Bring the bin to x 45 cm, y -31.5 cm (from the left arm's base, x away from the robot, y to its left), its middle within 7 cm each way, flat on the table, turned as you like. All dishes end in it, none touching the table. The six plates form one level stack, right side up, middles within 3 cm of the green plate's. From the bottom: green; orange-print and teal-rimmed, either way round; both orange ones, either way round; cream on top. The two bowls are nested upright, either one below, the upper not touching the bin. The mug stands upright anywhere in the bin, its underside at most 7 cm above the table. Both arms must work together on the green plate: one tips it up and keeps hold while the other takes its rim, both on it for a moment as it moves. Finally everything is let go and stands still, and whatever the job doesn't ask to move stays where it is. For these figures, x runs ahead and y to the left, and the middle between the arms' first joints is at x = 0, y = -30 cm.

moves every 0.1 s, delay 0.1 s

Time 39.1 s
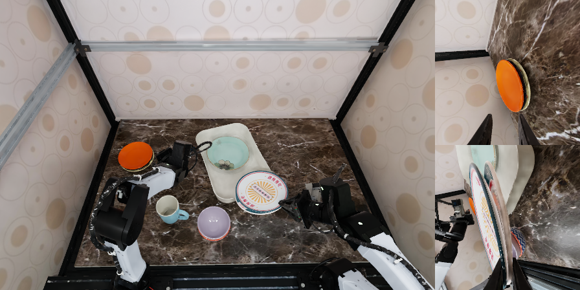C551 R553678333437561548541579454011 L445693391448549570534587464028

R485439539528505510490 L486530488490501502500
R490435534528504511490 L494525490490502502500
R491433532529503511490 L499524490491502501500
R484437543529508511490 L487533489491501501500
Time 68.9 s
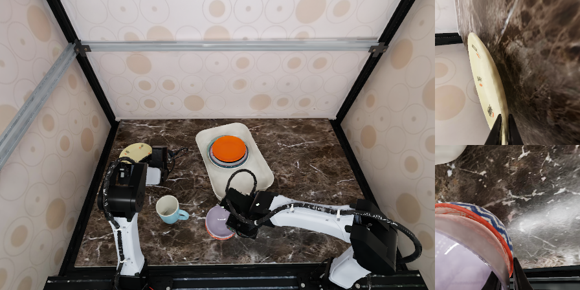C551 R520704321476597510588526461013 L422716397443556560537583457007

R533473501501478505490 L539448496504512500493
R533483499500478504490 L541455494503511500493
R532485499500479505490 L540460493502510500493
R531485501501479506490 L540463493502510500493
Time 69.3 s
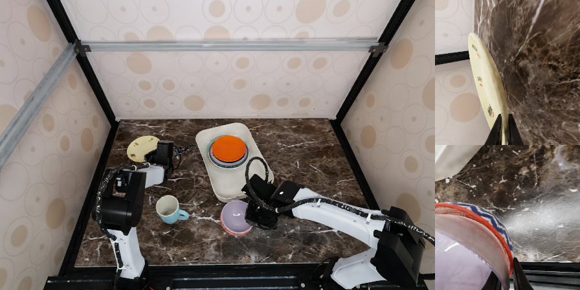C551 R534699324476597506593525475013 L434704397452556567532583454007

R525485501502481507490 L542464494503510500493
R519486501502483508490 L544461497505509500493
R515488499501485508490 L545458499506509499493
R506487498501488508490 L546458501507509499493
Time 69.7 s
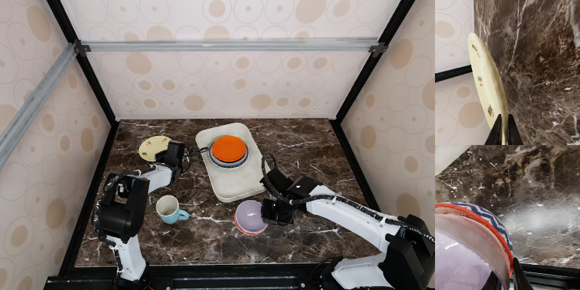C551 R545699325476597503596524486013 L445701395459559569527581447007

R498486497501491508490 L545459500507508499493
R491485496501494508490 L545461499507507498493
R489485496501496509490 L545463499507507498493
R489485496500497508490 L544465499507506498493
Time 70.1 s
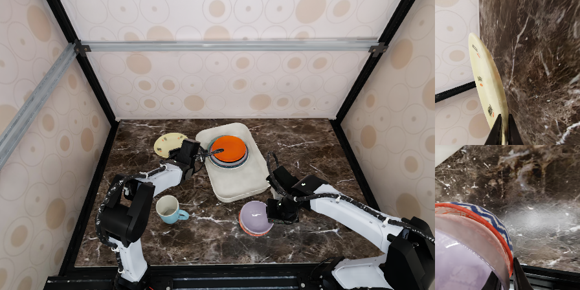C551 R549700326476597501597524493013 L462696395469559574519581444007

R490485496500497508490 L544467499507506498493
R490486498500498507490 L544471500507505498493
R492489499500499506490 L544475500506505498493
R494492501501499504490 L544481500505504499493
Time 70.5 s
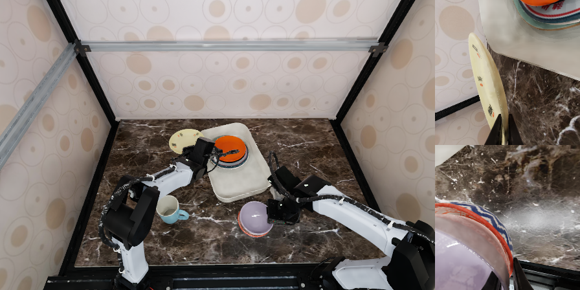C551 R548698324471596500596528494013 L477690394478558579514582444007

R495494503 L544486500504504499493
R496495504 L543488500504504499493
R498496504 L543488499504503499493
R499498502 L543486500504502499493
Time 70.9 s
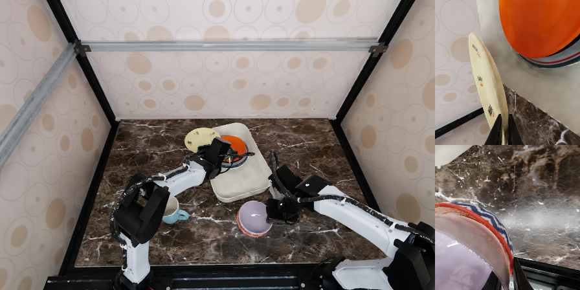C551 R547696324469595500595531495013 L492690394485558580508581443007

L541485500505501498493
L536486499505501498493
L528487499504500498493
L516487500504498499493
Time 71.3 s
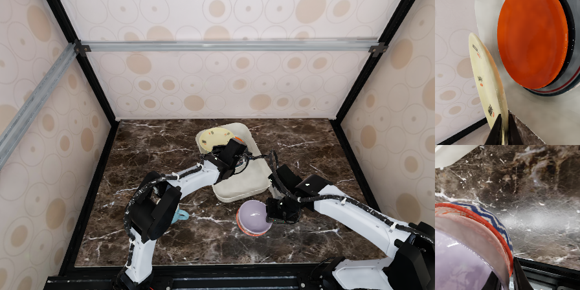C551 R546696325469595500595531495013 L506689394491558581505582442007

L513486500504497499493
L512486500505497499493
L514486499505497499493
L514486499505497498493
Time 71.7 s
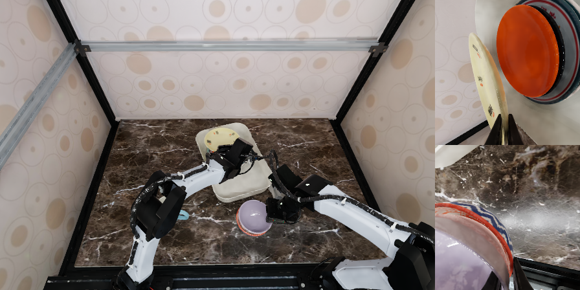C551 R546696325469595501595531495013 L510689395492558581504581442007

L513486499505497498493
L511486500505497498493
L510486500505497498493
L510486500505497498493
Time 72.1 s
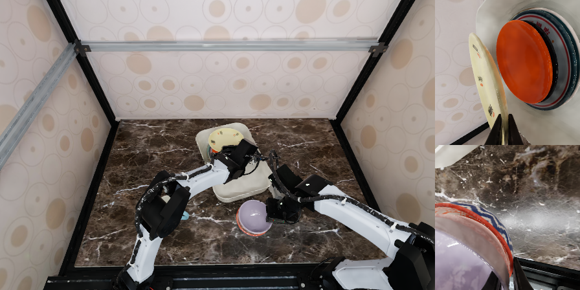C551 R546696325468595501595531495013 L514690394492558581503581442007

L508486499505497498493
L506485499505497498493
L503485499505497498493
L502485500505497498493
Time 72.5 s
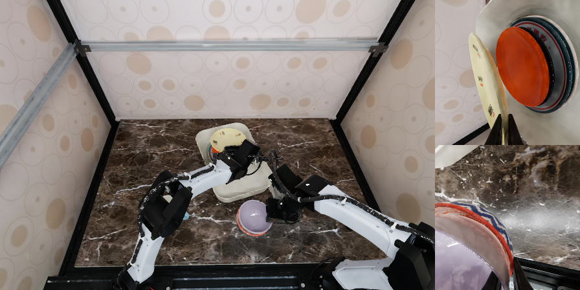C551 R546696325468595501595531495013 L516690394493558581503581442007

L502485501505496498493
L502485501505496498493
L502486501504497498493
L501491500503498499493
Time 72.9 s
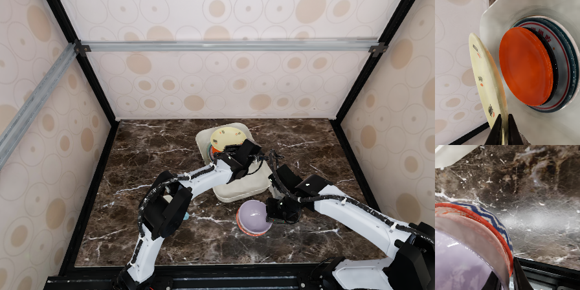C551 R546696325468595501595532495013 L516688394492556582505583444007

L500495500
L499497500
L500497500
L500498500
